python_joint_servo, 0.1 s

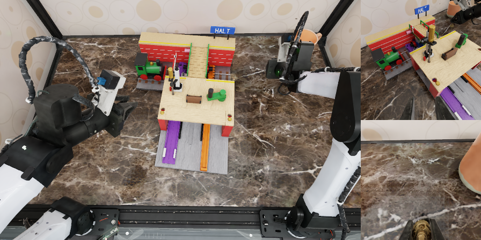R joints -2 121 71 12 -1 -2, 544 -328 48, 77 -2 -64, -2 -100 0, 22. L joints -20 52 40 -18 14 10, 280 154 221, 69 -53 -49, -62 -79 -2, 26. Camera -3 5 702, 43 3 -90, 1 -100 -3
right.servo_j([-0.031, 2.107, 1.230, 0.203, -0.016, -0.026])
right.gripper.move(0.022)
left.servo_j([-0.357, 0.901, 0.692, -0.309, 0.249, 0.172])
left.gripper.move(0.026)

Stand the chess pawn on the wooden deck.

right.servo_j([-0.030, 2.095, 1.240, 0.185, -0.008, -0.020])
right.gripper.move(0.018)
left.gripper.move(0.027)
